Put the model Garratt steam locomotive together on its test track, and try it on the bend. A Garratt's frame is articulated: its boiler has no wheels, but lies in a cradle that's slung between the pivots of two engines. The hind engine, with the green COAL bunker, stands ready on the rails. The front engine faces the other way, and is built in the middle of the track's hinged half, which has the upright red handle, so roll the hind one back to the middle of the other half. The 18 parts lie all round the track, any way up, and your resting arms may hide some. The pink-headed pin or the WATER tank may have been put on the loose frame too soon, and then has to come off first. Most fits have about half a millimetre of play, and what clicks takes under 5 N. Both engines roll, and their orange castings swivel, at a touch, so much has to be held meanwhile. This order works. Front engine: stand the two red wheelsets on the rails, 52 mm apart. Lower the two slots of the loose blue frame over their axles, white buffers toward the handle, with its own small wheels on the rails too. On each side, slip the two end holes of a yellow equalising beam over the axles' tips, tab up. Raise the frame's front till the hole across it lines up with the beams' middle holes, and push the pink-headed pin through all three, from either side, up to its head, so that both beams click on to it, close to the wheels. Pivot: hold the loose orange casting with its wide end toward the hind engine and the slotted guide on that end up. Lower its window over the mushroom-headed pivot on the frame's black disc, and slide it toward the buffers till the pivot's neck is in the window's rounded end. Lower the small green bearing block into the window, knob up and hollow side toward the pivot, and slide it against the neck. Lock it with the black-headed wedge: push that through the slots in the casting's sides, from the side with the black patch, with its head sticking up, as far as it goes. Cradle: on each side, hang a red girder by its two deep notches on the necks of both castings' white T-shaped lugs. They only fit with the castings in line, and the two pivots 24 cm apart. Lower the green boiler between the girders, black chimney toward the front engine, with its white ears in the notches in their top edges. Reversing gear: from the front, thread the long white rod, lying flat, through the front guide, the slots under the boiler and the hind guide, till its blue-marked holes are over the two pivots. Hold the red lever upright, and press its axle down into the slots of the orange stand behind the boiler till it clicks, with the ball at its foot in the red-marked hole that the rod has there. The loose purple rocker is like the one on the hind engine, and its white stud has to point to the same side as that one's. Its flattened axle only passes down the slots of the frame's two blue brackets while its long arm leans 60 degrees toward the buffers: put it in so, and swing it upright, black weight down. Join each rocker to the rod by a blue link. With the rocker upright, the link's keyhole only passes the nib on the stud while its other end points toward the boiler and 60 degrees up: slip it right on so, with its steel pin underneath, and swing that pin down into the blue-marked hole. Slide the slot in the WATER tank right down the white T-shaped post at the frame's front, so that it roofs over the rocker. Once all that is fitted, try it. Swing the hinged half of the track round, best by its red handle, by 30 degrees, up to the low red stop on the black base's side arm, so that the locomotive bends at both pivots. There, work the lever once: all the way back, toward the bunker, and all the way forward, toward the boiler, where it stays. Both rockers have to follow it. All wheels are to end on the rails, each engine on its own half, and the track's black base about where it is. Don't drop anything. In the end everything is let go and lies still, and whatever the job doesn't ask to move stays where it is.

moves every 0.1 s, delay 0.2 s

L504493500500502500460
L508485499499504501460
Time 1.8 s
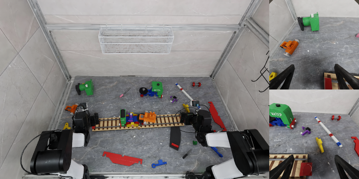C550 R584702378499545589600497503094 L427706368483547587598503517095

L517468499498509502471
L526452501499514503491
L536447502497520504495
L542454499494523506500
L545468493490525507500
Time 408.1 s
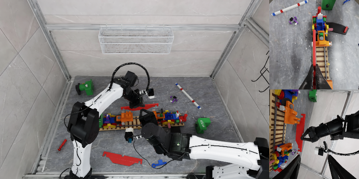C550 R509659343470532590475406525064 L512684374561579504507500400006

L497516507500499503495
L497510505
L498503503
hold
hold
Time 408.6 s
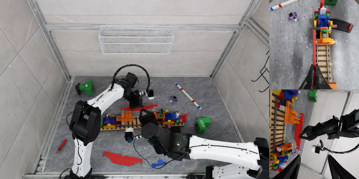C550 R509659343470532590475406525064 L511688376559581505508500400006

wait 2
L501502498
L501505496
L501508495499500500495
L501505495
L502502496
L502502496499499499495
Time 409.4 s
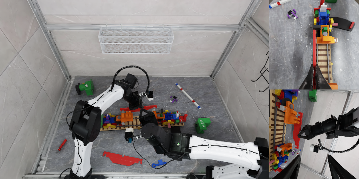C550 R509659343470532590475406525064 L511691376558581504508499400006

L501501496
L501498497
L502496498
L502496498
L502496498
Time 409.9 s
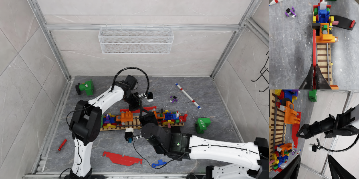C550 R509659343470532590475406525064 L511693375558581504508499400006

L502496497
L502496497
L501496498
L500497498
L500497498
L500497497
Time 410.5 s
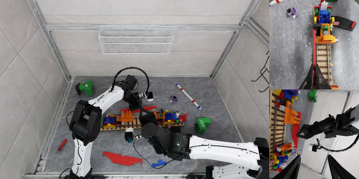C550 R509659343470532590475406525064 L511692376558581505509499400006

L500497497
L500497498
L500497498
L500496499
L501496499
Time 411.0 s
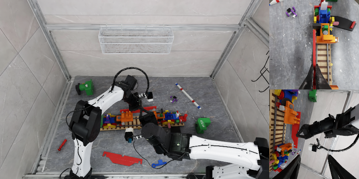C550 R509659343470532590475406525064 L510693375558581505510498401006

L501496499
L501496500
L501496500
L501497501
L501498501
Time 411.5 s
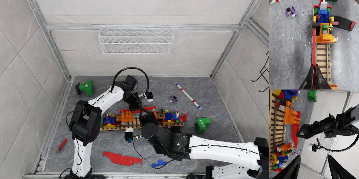C550 R509659343470532590475406525064 L510692375558581504510498401006

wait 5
L502498501
L503497500501501500495
L503497500
L503497500
L503497501
L503497501
L502498501
hold
hold
hold
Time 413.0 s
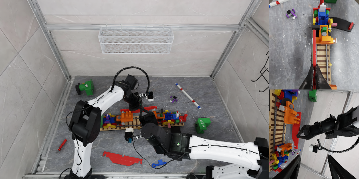C550 R509659343470532590475406525064 L511691375559581504509499400006

L500503501
L499506502
L500507503
L500509504
L499512503
L499515502499499500495
L498515502
L497516500
L497516499497499501495
L497516499497499501495
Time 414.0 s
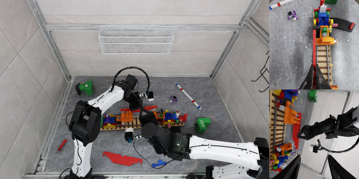C550 R509659343470532590475406525064 L512691375559580505509500400006

L497515499497499501495
L497515499497499501495
L497514499497499501495
L498512499
L500500500500500500495
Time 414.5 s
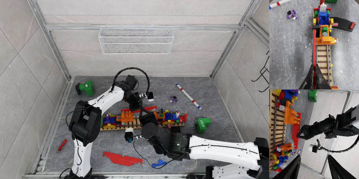C550 R509659343470532590475406525064 L511692375559580505508500400006

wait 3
L499499499
L498498498499499501495
L498498498
L498499498
L498498498
L498498498
L498499498
L498499498
L498498498
L498499499
L498498500
L499497501
L500497501
L500497502
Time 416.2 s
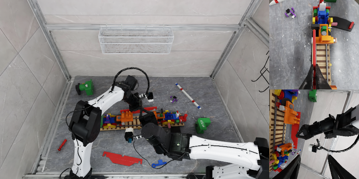C550 R509659343470532590475406525064 L511692374559581504509498400006

L500497502
L500497502
L500497502
L500497502
L500497501
L501497501
L501497501
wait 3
L500499502
L500499503
L500499503
L501499502
L501498502
L501498502
L501499502
hold
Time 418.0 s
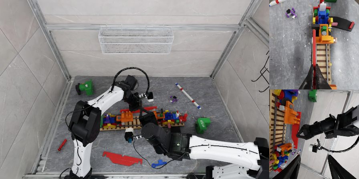C550 R509659343470532590475406525064 L511691375559581505509499400006

hold
hold
hold
L500502499
L500502499
L500502499
L500502499
hold
L500502500
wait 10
L501504500499500500495
L501507500498500499495
L502508501
L502507501
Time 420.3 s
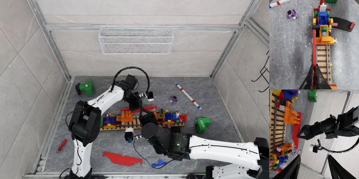C550 R509659343470532590475406525064 L511692375558581505509499400006

L502507500
L501508500499500499495
L500508500
L500508499
L500507499
L500506499
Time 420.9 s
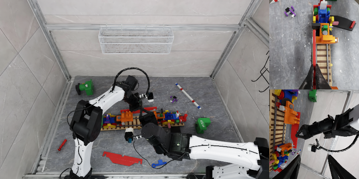C550 R509659343470532590475406525064 L511694375558581504509498400006

L500507499
L500506499
L500506500
L500504500
L500502500
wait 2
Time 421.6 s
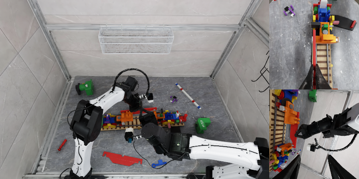C550 R509659343470532590475406525064 L511695375558581503509497400006

hold
L500503499500500502495
L499506498500500503495
L499508498499500504495
L499509499500500505495
L499509500500500506495
L499508500501499506495
L500508500501500506495
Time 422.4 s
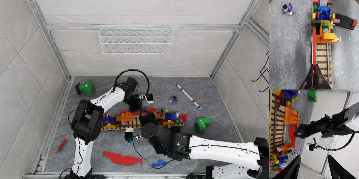C550 R509659343470532590475406525064 L511697375558581502509496400006

L500508500501499506495
L500507500500499505495
L499506500500499505495
L499506500500500504495
L500506500500500504495
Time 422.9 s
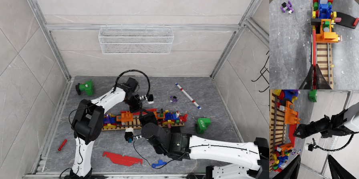C550 R509659343470532590475406525064 L511698375557582503509497400006

L500506500500499504495
L499505500500499504495
L500500500500500500495
L500500500500500500495
hold
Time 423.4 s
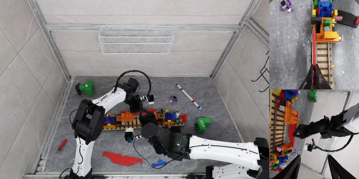C550 R509659343470532590475406525064 L511698375554584503509498400006

hold
L500501500
L501503499499500501495
L501503499
L501503499
L500503499
L500502499
L500502499
L501502499
L501502499
L500502499
L500502499499500500522
L500502499499500500522
L501501499500500500517
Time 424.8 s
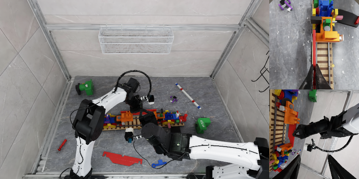C550 R509659343470532590475406525064 L511699375554584503509498400010

L501494500
L501490500
L501491500
L500491500
L500491500
L500491500
L500492500
L500494500
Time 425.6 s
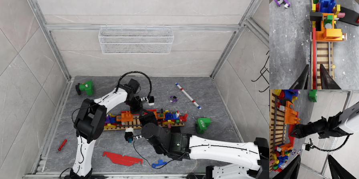C550 R509659343470532590475406525064 L511701375553585502509496400027

L500498499
hold
L499502499
L499502499
hold
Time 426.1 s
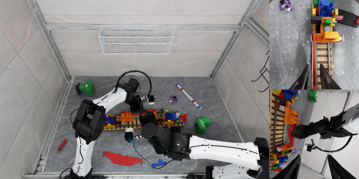C550 R509659343470532590475406525064 L511699374554584503509497400027

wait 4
R504498504498502501500 L497497501500499500539
R508497508496504503500 L495495502500499500539
R517493516492508506500 L491488502500499500520
R524487524489511509500 L487482501
R528482528487513512500 L487479499
